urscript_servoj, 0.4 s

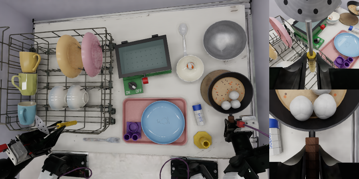R joints -56 66 26 -15 -46 -45, 218 -444 78, 82 7 -57, 7 -100 -1, 19. L joints -18 34 47 -21 27 4, 215 157 331, 70 -70 -13, -71 -71 -1, 16. Camera 288 -206 876, 8 19 -98, 0 -98 -19
servoj([-0.9848, 1.1489, 0.4503, -0.2652, -0.8028, -0.7877]) # right
rq_move(201) # right
servoj([-0.3106, 0.6002, 0.8237, -0.3635, 0.4713, 0.0733]) # left
rq_move(209) # left

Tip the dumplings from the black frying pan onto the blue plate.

servoj([-1.0429, 1.2591, 0.5096, -0.3206, -0.9160, -0.8354]) # right
rq_move(255) # right
rq_move(255) # left
